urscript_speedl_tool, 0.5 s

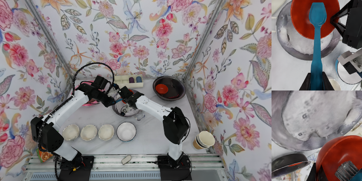R -25 717 492, 1 81 59, -79 -36 50, 6. L -154 662 447, 42 87 26, 66 -10 -75, 19. Camera 872, 0 77 64, 100 0 0

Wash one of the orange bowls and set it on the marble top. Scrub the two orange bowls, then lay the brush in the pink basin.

speedl(in_tool([0.000, 0.000, 0.000, 0.00, 0.00, 0.00]), a=5) # right
rq_move(255) # right
speedl(in_tool([0.000, -0.001, 0.001, 0.00, 0.00, 0.00]), a=5) # left
rq_move(255) # left
